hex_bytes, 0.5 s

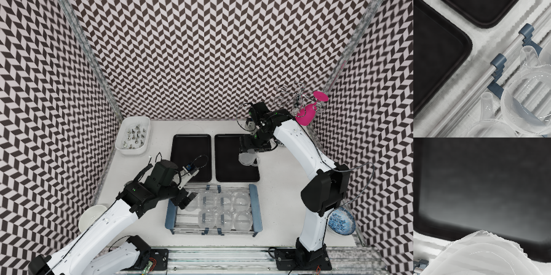R 179 690 487, -21 96 17, 97 19 17, 73. L -77 697 329, 48 75 46, 65 6 -76, 91. Camera 887, 0 78 63, 100 0 0

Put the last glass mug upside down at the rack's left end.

7C57387C79297589CBA6F8D27F179B776A1693D000
